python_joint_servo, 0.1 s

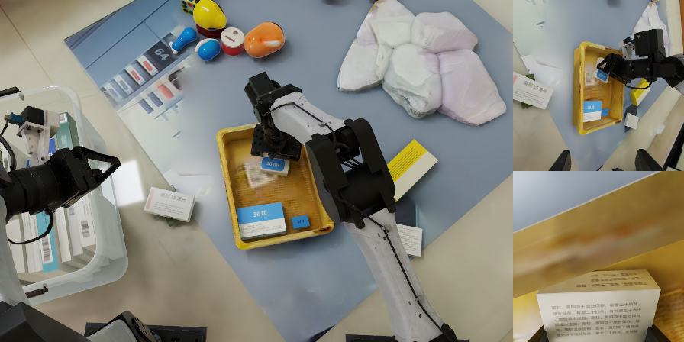R joints 28 160 120 -50 2 35, 434 4 34, 0 -3 -100, -12 -99 3, 64. L joints 38 81 60 -63 46 13, 270 287 339, 50 -51 -70, 20 -72 67, 47. Camera 50 40 971, 34 1 -94, 4 -100 1
right.servo_j([0.497, 2.798, 2.093, -0.877, 0.027, 0.615])
right.gripper.move(0.064)
left.servo_j([0.668, 1.414, 1.047, -1.103, 0.796, 0.219])
left.gripper.move(0.047)

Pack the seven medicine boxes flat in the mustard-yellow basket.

right.servo_j([0.492, 2.607, 2.020, -0.994, 0.022, 0.748])
right.gripper.move(0.062)
